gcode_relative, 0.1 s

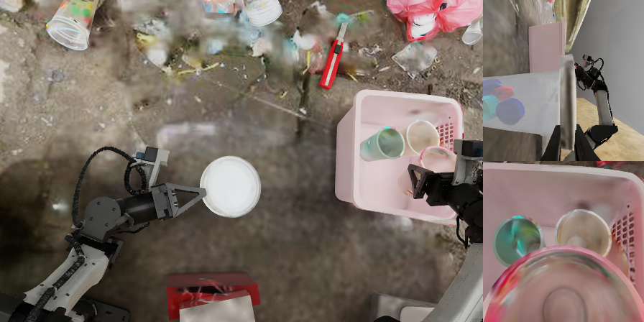R 550 -380 177, 62 25 -74, 39 -92 1, 86. L 327 81 159, 56 -83 -2, 3 0 100, 14. Camera 279 99 856, 20 -11 -98, 32 -93 17

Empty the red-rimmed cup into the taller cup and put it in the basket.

T1 G91 G1 X1.0 Y-0.3 Z-1.5 A0.1 B-0.2 C0.0 S84.1
T2 G91 G1 X0.0 Y0.0 Z0.0 A0.0 B0.0 C0.0 S41.9
